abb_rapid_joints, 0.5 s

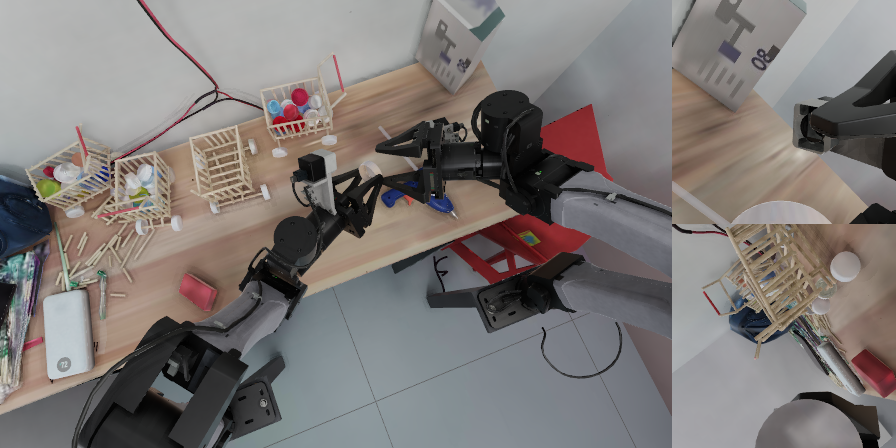R joints 13 71 31 10 -45 99, 287 -114 171, 43 83 -35, -61 -2 -79, 63. L joints -50 105 38 62 11 -35, 282 -78 154, 47 -87 -11, -69 -44 57, 42. Camera 104 45 760, 20 -8 -98, -36 -93 0
T_ROB_R: MoveAbsJ [13.3,70.6,30.8,9.5,-45.1,99.0], vmax, fine, tool0;
T_ROB_R: g_MoveTo 62.5;
T_ROB_L: MoveAbsJ [-50.2,105.4,38.4,61.7,11.0,-34.8], vmax, fine, tool0;
T_ROB_L: g_MoveTo 41.8;

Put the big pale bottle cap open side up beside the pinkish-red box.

T_ROB_R: MoveAbsJ [4.2,66.0,33.5,-9.9,-55.3,81.4], vmax, fine, tool0;
T_ROB_R: g_MoveTo 63.6;
T_ROB_L: MoveAbsJ [-42.4,87.8,36.4,32.2,21.7,-23.6], vmax, fine, tool0;
T_ROB_L: g_MoveTo 31.4;
